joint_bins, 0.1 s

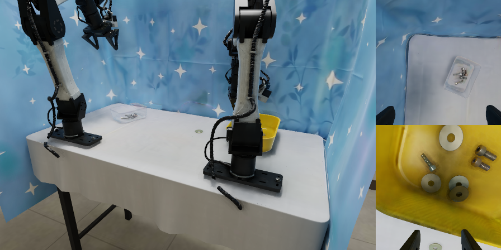R joints 17 100 74 -64 2 86, 297 -215 87, 0 -3 -100, -93 -36 1, 43. L joints 14 77 97 -85 5 11, 269 349 307, 45 1 -89, 2 -100 0, 94. Camera -552 -388 370, 85 38 -37, 40 -91 0

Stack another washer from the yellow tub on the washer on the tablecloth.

122 129 127 129 128 129 118 128 128 128 128 128 128 255
